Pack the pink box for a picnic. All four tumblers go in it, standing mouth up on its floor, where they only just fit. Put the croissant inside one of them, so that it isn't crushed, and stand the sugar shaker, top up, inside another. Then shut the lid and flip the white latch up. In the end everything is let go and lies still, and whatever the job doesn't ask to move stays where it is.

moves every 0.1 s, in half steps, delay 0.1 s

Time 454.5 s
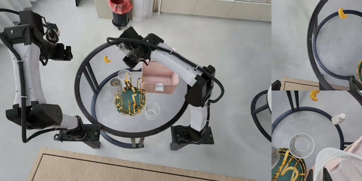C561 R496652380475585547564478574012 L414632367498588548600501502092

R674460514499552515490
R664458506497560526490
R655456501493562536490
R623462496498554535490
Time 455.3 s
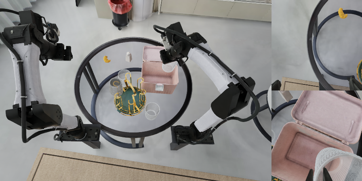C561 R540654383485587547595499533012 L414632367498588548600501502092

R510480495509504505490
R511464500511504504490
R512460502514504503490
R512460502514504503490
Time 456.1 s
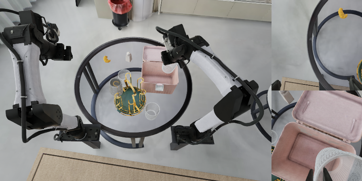C561 R540653382483586549595501531012 L414632367498588548600501502092

R503494503
R503494503
R503494503
R501494503
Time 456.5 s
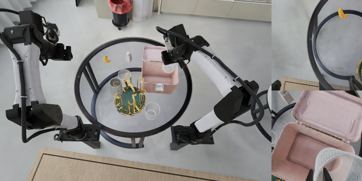C561 R541653382483586549595501531012 L414632367498588548600501502092

R501494503
R499494502
R499494502
R499496502
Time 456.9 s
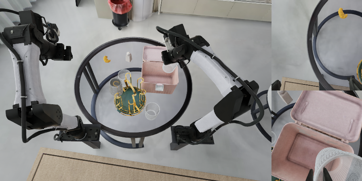C561 R541652383484585550595500531012 L414632367498588548600501502092

hold
hold
hold
R505510515496500494490 L509512512500496500468
R511520529490500488490 L515524523500494500468
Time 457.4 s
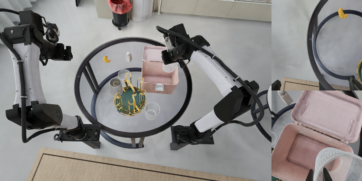C561 R541652383484585550595500531012 L414632367498588548600501502084

R512566526487498484490 L530552547497486501485
R509618516482496485490 L541574562496478501500
R508632496485496488490 L551594576493468502500
R508630484484496490490 L552604581493460502500
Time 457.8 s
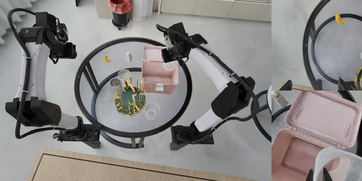C561 R542659388487586550595498530012 L422641378496587549600502505061

R509634482484496490490 L549606582499456504500
R507638481484496490490 L546608578502454505500
R509628482484496492490 L547606577506452506500
R511614481484496492490 L547606577508452507500
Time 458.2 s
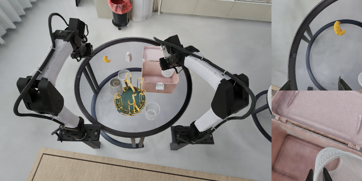C561 R542674387487587548595497530012 L434659394487586549598503521061

R516600485486496493490 L547608577512452509500
R519590488487496495490 L545608574516454510500
R516582487485496495490 L546608572522456510500
R511578483485494495490 L544606571524456509500
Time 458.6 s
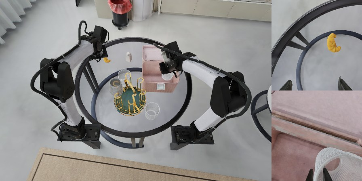C561 R545682388489587548596496529012 L445677409476582552592503539061

R503558480488494498490 L535600566524460509500
R501538479492496499490 L528590563524464509500
R501534479490496498514 L511556551521472506500
R501534479490496498507 L497534537516480504500
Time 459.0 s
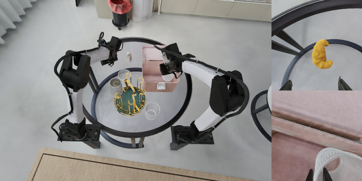C561 R545684388489587548596496529013 L451696419465576554585503552061

R501516481496496501505 L491506524514488503500
R501500481499496502500 L494494517510492502500
R501468481508496507500 L494492511508494503500
R501446481516496510500 L495492509506494502500
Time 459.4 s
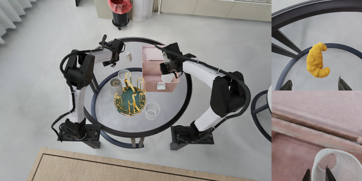C561 R545679389487585552596497529019 L451698421463575555583501555061

R506424496516500508500 L495494509505496504500
R509418510512502507500 L495494509506496502500
R512408530511506506500 L495496507
R514396543514508507500 L498498506
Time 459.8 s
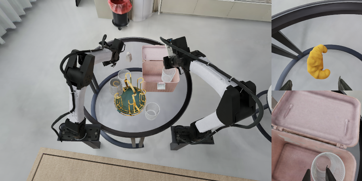C561 R546663391484577562596498527019 L451697421462573556583500556061

R512400543514508507500
R511418540511508506500
R508458531501506503500
R503490527496506501500
